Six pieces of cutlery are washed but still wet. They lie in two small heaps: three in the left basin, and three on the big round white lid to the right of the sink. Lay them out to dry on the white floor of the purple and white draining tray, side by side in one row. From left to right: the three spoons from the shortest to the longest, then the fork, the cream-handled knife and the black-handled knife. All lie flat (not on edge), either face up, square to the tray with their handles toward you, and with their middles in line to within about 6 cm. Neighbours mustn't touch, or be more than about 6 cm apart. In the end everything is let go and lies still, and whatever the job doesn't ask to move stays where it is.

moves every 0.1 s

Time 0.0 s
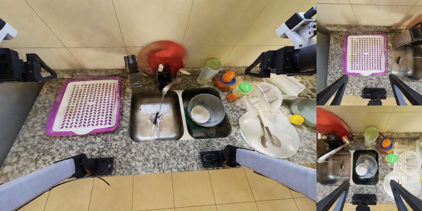C566 R588564310496588548600501507092 L409564298496588547599500510092

L508509498497500499500
L516519496494500499500
L529535492489500498500
L537542488487499498500
L543547485486497498500
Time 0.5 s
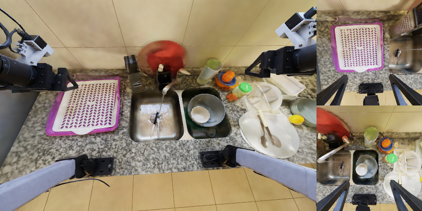C566 R588564310496588548600501507092 L421577296501595532600498504092

L545549483486495498500
L546551482487493499490
L546552483488493499490
L547552484489492499484
L549553486489492499489
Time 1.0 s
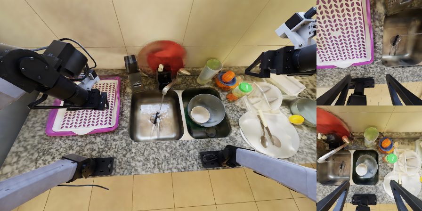C566 R588564310496588548600501507092 L442599287503599511600497502075

L551555487489492499484
L554556486489493499489
L557555486490493499483
L560553486490493498489
L564552485491493498484
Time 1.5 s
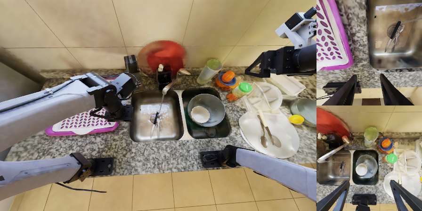C566 R588564310496588548600501507092 L464622281500600496600500501050

L565551485492494497489
L567550485493495498490
L568548487494495498495
L572545492496496498500
L576541497498497497500
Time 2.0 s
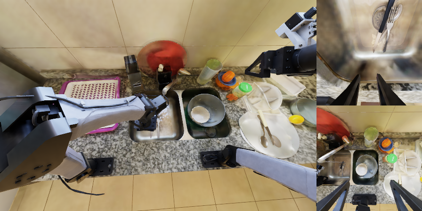C566 R588564310496588548600501507092 L490644275498599487600502500037

L562542499499497498500
L546545499498497499500
L523540499498496500500
L511534499498496500500
L506519500499497499500
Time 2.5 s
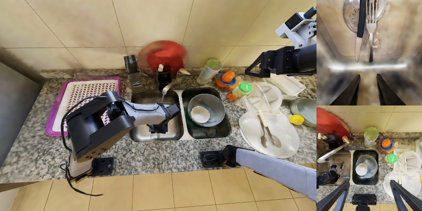C566 R588564310496588548600501507092 L504661275499599487600501500037

L504509499
L501504497
L498504495497499502500
L497504494497499502500
L496504493496498503500
L496504493496498503500
L496504493496499503500
L496504493496499503500
L496504493496499503500
L496504493496499503500
L496504493496499503500
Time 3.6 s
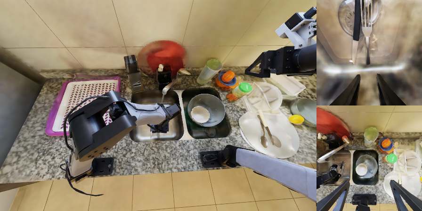C566 R588564310496588548600501507092 L505661276501599489600499501037

L496504493496499503500
L496503494497499502500
L497500496498499502500
L498498497
L498498497
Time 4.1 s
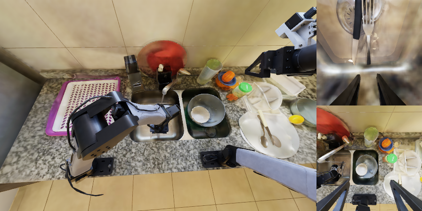C566 R588564310496588548600501507092 L505663275501599487600500502037

L498498497
L498498497
L498498498
L498499499
hold
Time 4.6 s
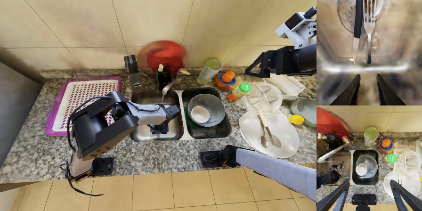C566 R588564310496588548600501507092 L505662275500599486600501502037

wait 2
L499507501
L499515503500501500500
L499522504
L501527506500502498500
L505525508501502497500
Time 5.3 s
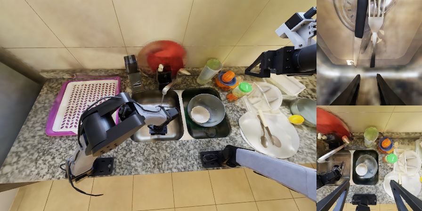C566 R588564310496588548600501507092 L502669273496599483600505502037

L507522508502502495500
L508518509503502495500
L508515509503502495500
L506514508503502496500
L505513508502502496500
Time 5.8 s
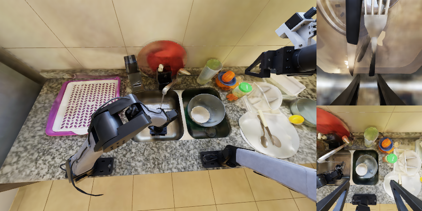C566 R588564310496588548600501507092 L503675273496599484600504502037

L505513508502502496500
L505513508502502496500
L505510508502502496500
L505506508502502496500
L505504508502502496500
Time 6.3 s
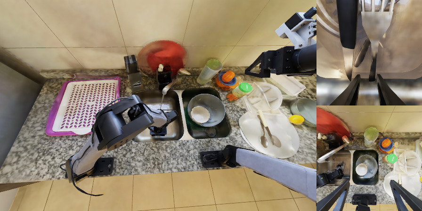C566 R588564310496588548600501507092 L503678273496599484600504501037

L505504508502502496500
L505504507502501497500
L504504507502501497500
L503504506502500498500
L503504506503500498500
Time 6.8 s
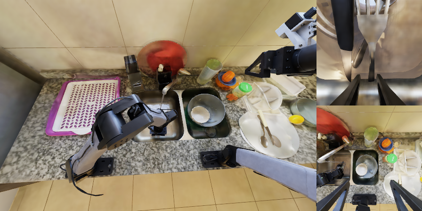C566 R588564310496588548600501507092 L503678274498599483600502499037

L502503505
L502503505
L502503505
L502503505
L502504505
L502503504
L502503504
L502503504
L502503504
L502503504
L502503504502499499463
L502503504502499499463
L496503502501499502485
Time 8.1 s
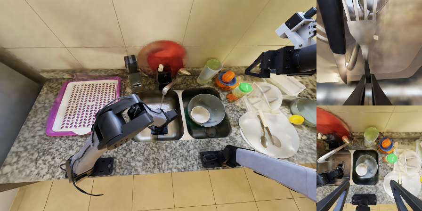C566 R588564310496588548600501507092 L506678275502599484600498499013

L493503500501500503488
L493503500501500503488
L493503500501499503488
R492508496498500500500 L493492500501499503490
R484517491495501500500 L493480500501499503490
R470531483492501499500 L487462504501499503490
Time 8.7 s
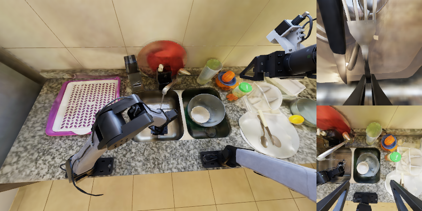C566 R586567309494590544600502509092 L506678275502599484600498499013

R462536478492503498500 L482443509502498502490
R457541473492506497500 L468424515503497502490
R456544473492509497500 L457416518504496503490
R457548474493512497490 L443419515503496504490
R457549475494513497490 L434427510501497506490
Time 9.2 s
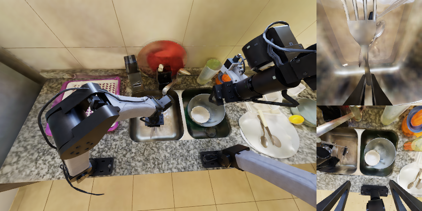C566 R563590294497597524599500514085 L498654285509599491599492506013

R457550477496515497485 L427434504500498508490
R456550479498515497490 L426438502499498508490
R455553481499516498486 L423441498498499507490
R454557483499516498490 L420444496497500507490
R452558486501517498486 L417448493496501507490
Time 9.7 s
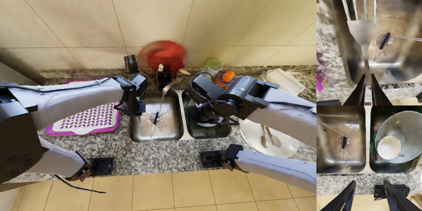C566 R546610282503599515600496509065 L476634293509599496599491513013

R450559489502517499490 L417452490495502507490
R449560494504516500485 L416457487494503507490
R449562497505516501490 L417459487493504506490
R448563504507516502491 L418462489493505505490
R447564510508515502500 L420463493494507504490
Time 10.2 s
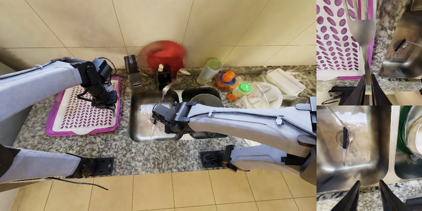C566 R524640275510599511599491495043 L441621298506600493598495520013

R445560522510515504500 L422470495494509504490
R439553534512514506500 L424477496493510504490
R440539546513513508500 L438495495492510503490
R446530550513512507500 L451511493490510502490
R462517545510509504500 L474519488491510501490
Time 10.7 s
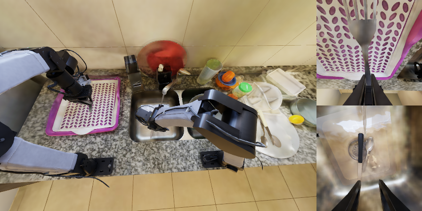C566 R503661286506598519598498481042 L414620302504599489599498517013

R476509540508508502500 L489518490495508501490
R492503527506506499500 L497508492498506502490
R501502516504504498500 L500504489497504501490
R504502507503502497500 L500499489497502501490
R505503505502502496500 L501499488496502501490
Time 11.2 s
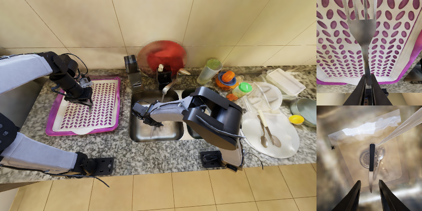C566 R497662293503597522597502477042 L412624303503599490599498512013

R505503505502502496500 L501498487495501501490
R505503505502502496500 L501498486495501501490
R505503505502502496500 L501498486495501501490
R505502505502502496500 L501498486495501501490
R505502505502502496500 L501498486495501501490
R505502504502502497500 L501498486495501501490
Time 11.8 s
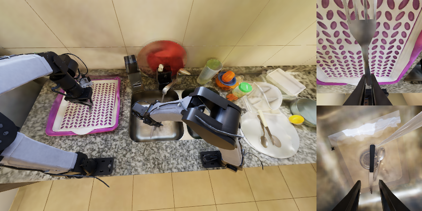C566 R497662293503597523597502477042 L412624303503599490599498512013

R505501503501502497500 L501498486495501501490
R505501503501501497500 L501498486495501501490
R505501503501501497500 L501498486495501501490
R505501503501501497500 L502497487496501500490
R505501503501501497500 L502496490497500500490
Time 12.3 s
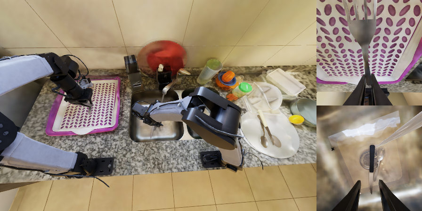C566 R497662294504597524597502477042 L412625302502599488599499512013

R505501503501501497500 L502496492
R505502503501501497500 L502495493
R504501502 L501495493
R504501501 L501495493
R504500501 L501495493
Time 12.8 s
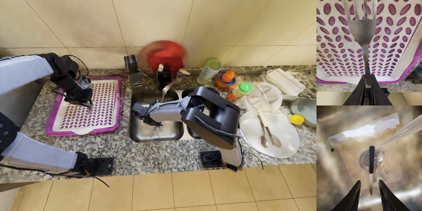C566 R498662294505597525597501476042 L412625301502599487599499511013

R504500500 L502495493
R504500500 L502495493
R504500500 L502495494
R504500500 L501496495
R504500500 L501496495
R504500500 L501496495
R503501500 L501496495
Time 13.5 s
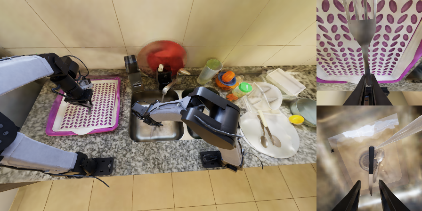C566 R498662294505597525597501476042 L412625301502599486599499511013

R503501499 L501495496
R502501499 L501495496
R502501499 L501496496
R502501499 L501496497
R502501499 L501496497
R502501499 L501495498
R502501499 L501495498
R502501499 L501495498
R501501499 L500495498
R501501499 L500495498
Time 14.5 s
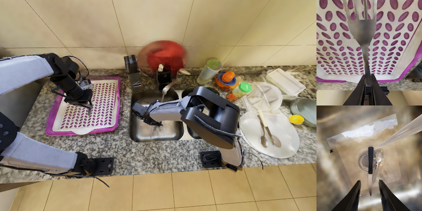C566 R498662294506597525597500476042 L412625300502599485599499512013

L500496498
L501496499
L501496499
R500502503499500500488 L500502501501502500490
R501505506499500500488 L499508502501504500490
R501511509499500500494 L498515503501506500490
